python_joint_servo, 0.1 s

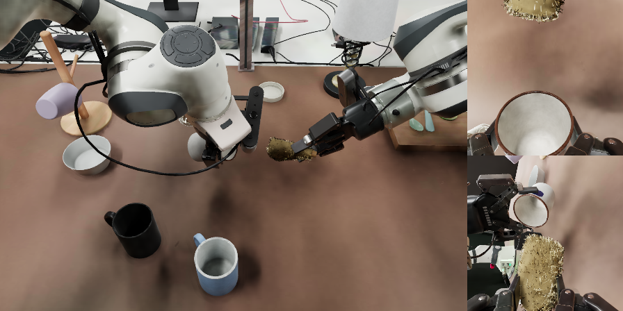R joints -12 31 37 -119 64 125 -59, 456 -116 151, -28 87 -42, 32 -33 -89, 42. L joints -20 29 -28 -111 48 147 17, 498 54 118, 35 -8 -93, -93 11 -36, 77. Camera -10 -3 676, 65 4 -76, 4 -100 -1
right.servo_j([-0.217, 0.547, 0.642, -2.076, 1.112, 2.187, -1.032])
right.gripper.move(0.042)
left.servo_j([-0.358, 0.501, -0.489, -1.930, 0.833, 2.558, 0.288])
left.gripper.move(0.077)

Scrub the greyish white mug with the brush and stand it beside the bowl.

right.servo_j([-0.135, 0.562, 0.656, -2.012, 1.172, 2.232, -0.739])
right.gripper.move(0.002)
left.servo_j([-0.341, 0.494, -0.492, -1.936, 0.805, 2.571, 0.297])
left.gripper.move(0.037)
